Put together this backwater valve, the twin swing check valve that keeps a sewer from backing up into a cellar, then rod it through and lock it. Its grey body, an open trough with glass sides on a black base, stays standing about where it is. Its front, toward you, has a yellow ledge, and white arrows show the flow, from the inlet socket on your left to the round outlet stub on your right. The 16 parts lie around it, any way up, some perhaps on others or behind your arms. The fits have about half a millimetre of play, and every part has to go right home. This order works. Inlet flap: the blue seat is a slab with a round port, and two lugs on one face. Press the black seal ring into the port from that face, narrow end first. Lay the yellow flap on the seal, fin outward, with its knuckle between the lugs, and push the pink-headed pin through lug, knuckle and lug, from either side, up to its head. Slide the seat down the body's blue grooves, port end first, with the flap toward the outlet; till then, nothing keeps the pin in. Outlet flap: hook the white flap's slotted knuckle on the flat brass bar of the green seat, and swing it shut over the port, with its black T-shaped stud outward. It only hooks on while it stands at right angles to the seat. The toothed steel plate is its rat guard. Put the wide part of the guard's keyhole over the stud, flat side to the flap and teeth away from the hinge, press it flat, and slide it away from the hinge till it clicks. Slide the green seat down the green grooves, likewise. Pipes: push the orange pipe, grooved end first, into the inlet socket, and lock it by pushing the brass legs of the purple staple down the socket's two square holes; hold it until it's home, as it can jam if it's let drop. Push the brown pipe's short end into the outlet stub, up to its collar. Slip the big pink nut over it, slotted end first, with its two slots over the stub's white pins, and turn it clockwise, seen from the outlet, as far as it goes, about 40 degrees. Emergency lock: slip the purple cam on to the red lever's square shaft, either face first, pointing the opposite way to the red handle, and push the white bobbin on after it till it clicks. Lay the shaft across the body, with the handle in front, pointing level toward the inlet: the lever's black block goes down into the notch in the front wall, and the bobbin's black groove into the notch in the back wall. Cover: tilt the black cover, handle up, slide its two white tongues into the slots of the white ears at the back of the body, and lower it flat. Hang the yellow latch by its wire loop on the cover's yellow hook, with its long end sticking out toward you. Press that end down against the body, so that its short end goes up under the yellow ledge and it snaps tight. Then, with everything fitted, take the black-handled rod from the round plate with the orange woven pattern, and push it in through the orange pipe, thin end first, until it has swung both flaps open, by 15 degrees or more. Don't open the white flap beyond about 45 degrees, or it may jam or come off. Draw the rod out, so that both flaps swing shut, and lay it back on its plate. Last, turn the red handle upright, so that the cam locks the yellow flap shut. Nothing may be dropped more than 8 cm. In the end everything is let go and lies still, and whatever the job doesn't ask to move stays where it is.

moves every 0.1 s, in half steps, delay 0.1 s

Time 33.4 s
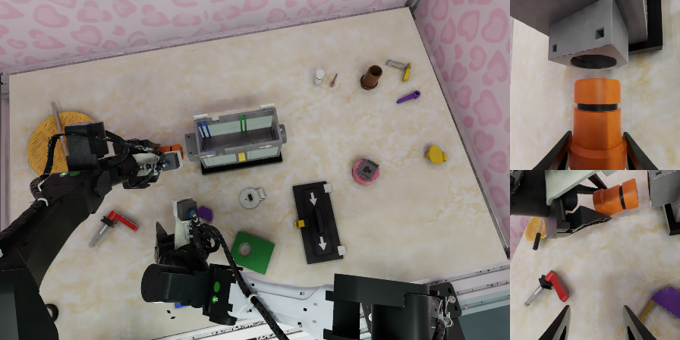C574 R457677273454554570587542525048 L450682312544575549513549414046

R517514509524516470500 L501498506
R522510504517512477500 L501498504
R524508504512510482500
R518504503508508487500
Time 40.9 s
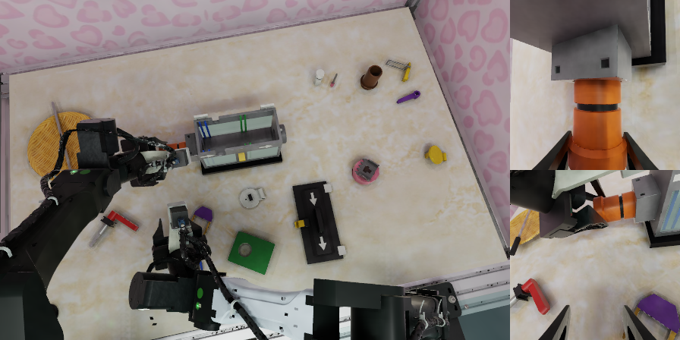C574 R459679275467551580594527522048 L454681313542576549513549414046

L492500501
L494500501
L496500501
L496500501
L495500503
L496500501
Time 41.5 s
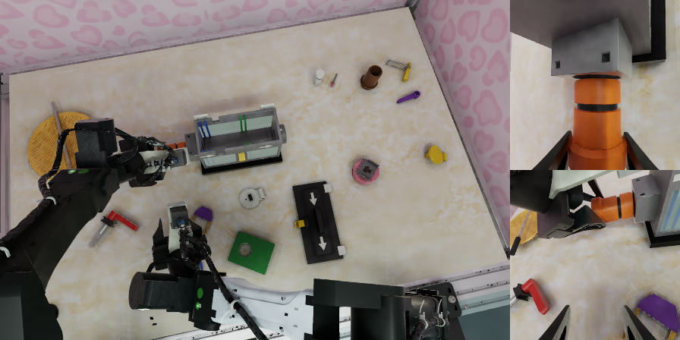C574 R459679275467551580594527522048 L453681313542576549514548413046

L500498502
hold
hold
hold
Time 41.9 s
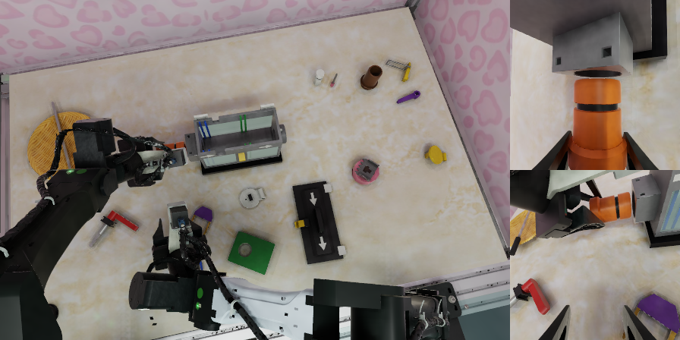C574 R459679275467551580594527522048 L452681313542576549514549414047

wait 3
L506502499
L512500500500502498490
L512500500
L512500500
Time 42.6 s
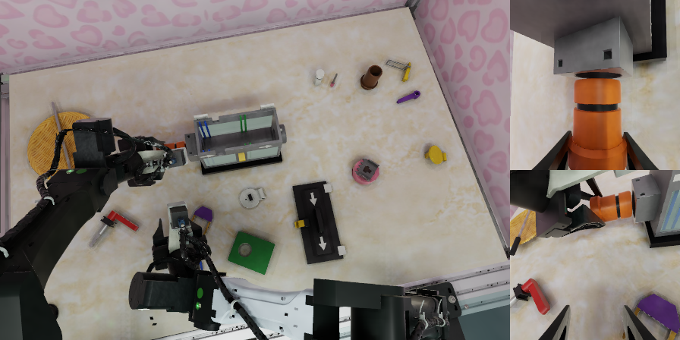C574 R459679275467551580594527522048 L452681313542576549513549414047

L511502498
L511502498
L510502500
L510500502
L509500504
L509498506
L509500504
L510502500
